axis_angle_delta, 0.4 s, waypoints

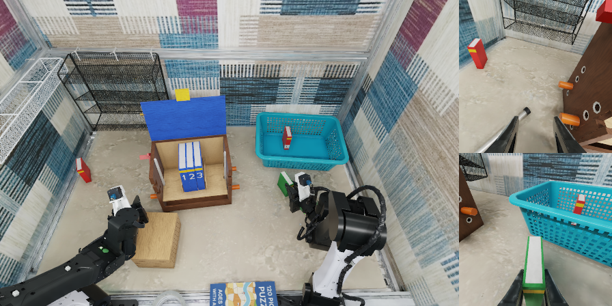R 381 -294 73, 90 38 -20, 39 -92 2, 20. L 297 248 129, 92 21 -33, 26 -96 11, 38. Camera -115 -61 876, 63 -1 -78, -2 -100 0

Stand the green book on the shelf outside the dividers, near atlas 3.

right position: 0.0 -0.1 0.3; rotation: 0.29 0.65 -0.70 2.6; gripper: 0.0
left position: 6.7 10.8 -0.4; rotation: 0.51 -0.85 0.16 7.9; gripper: 4.4
